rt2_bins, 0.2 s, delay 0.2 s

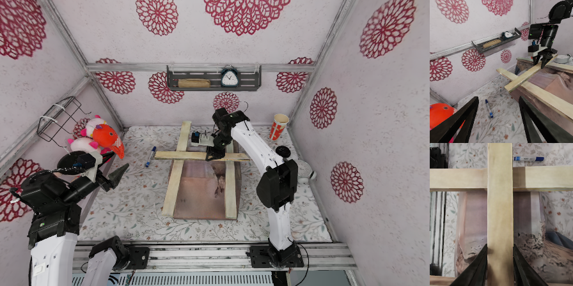R 359 -36 208, -2 50 -87, 100 -4 -5, 37. L 252 270 331, 85 -52 -10, -53 -80 -29, 65. Camera -59 -61 796, 64 -1 -77, -1 -100 0

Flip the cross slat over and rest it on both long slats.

0 128 128 126 128 128 128 204 160 143 112 126 162 145 120
